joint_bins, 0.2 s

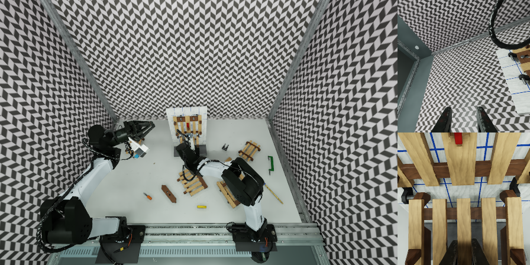R joints 47 112 68 10 37 24, 421 1 118, 89 7 -45, 7 -100 -2, 13. L joints -1 77 56 43 67 94, 336 143 392, 35 -93 15, 40 1 -92, 25. Camera -113 -59 887, 63 1 -77, 0 -100 -1

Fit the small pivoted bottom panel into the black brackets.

129 136 114 173 134 113 0 128 128 128 128 128 128 69
